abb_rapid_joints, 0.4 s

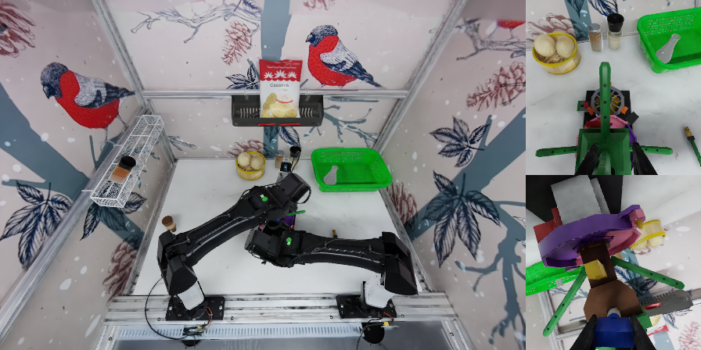R joints 74 99 78 -45 57 -95, 245 17 197, 87 -3 -49, 22 92 34, 29. L joints -57 95 98 -52 -30 -33, 308 -9 286, 73 -19 -66, -23 -97 3, 29. Camera -127 74 901, 65 -1 -76, -1 -100 1
T_ROB_R: MoveAbsJ [73.6,98.8,78.1,-45.3,57.4,-94.9], vmax, fine, tool0;
T_ROB_R: g_MoveTo 29.4;
T_ROB_L: MoveAbsJ [-57.0,95.3,98.0,-52.0,-30.4,-33.3], vmax, fine, tool0;
T_ROB_L: g_MoveTo 28.7;

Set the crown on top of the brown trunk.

T_ROB_R: MoveAbsJ [73.6,98.9,78.1,-45.4,57.5,-94.9], vmax, fine, tool0;
T_ROB_R: g_MoveTo 0.0;
T_ROB_L: MoveAbsJ [-55.6,85.5,94.4,-58.8,-22.8,-31.3], vmax, fine, tool0;
T_ROB_L: g_MoveTo 27.9;
